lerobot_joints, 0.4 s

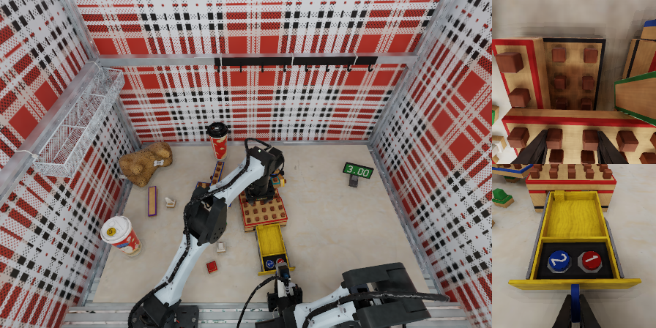R joints 98 104 40 -27 61 91, 112 -45 41, 87 11 -48, 13 -99 1, 8. L joints -38 142 134 -83 -1 -48, 374 12 78, -1 2 -100, 17 -99 -2, 45. Camera -122 57 899, 64 0 -77, -1 -100 -1
{"right_j1.pos": 97.8, "right_j2.pos": 104.1, "right_j3.pos": 39.9, "right_j4.pos": -27.4, "right_j5.pos": 61.2, "right_j6.pos": 91.0, "right_grip.pos": 9, "left_j1.pos": -38.0, "left_j2.pos": 142.0, "left_j3.pos": 134.1, "left_j4.pos": -83.4, "left_j5.pos": -0.7, "left_j6.pos": -48.1, "left_grip.pos": 49}

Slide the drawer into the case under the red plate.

{"right_j1.pos": 94.9, "right_j2.pos": 102.2, "right_j3.pos": 37.8, "right_j4.pos": -20.1, "right_j5.pos": 60.6, "right_j6.pos": 83.5, "right_grip.pos": 0, "left_j1.pos": -38.3, "left_j2.pos": 144.3, "left_j3.pos": 131.9, "left_j4.pos": -83.8, "left_j5.pos": 0.0, "left_j6.pos": -48.0, "left_grip.pos": 34}
